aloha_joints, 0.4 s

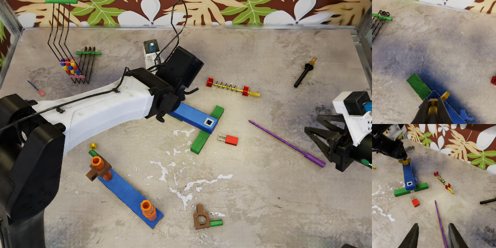R joints -22 55 32 -20 -55 -38, 278 -264 183, 68 60 -42, 66 -75 -1, 37. L joints -39 117 85 -29 -34 -45, 437 76 100, 66 18 -72, 26 -96 0, 12. Camera -6 -5 720, 48 1 -88, 1 -100 -1
[-0.686, 2.035, 1.485, -0.508, -0.599, -0.794, 0.13, -0.389, 0.960, 0.562, -0.357, -0.958, -0.664, 0.40]

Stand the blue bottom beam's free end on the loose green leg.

[-0.683, 2.043, 1.474, -0.489, -0.593, -0.794, 0.00, -0.389, 0.960, 0.562, -0.357, -0.958, -0.664, 0.41]
